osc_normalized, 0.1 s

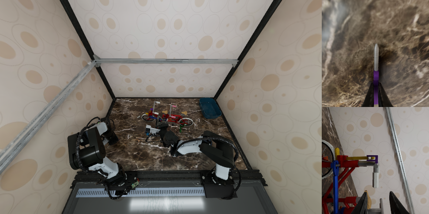R 326 72 216, 94 32 9, -2 -24 97, 34. L 239 418 16, -1 4 -100, 75 67 2, 7. Camera -55 63 793, 65 -1 -76, -1 -100 1

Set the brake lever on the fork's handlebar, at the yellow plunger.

[0.000, 0.000, 0.000, 0.000, 0.000, 0.000, 0.25, -0.002, -0.005, 0.039, 0.000, 0.000, 0.000, 1.00]
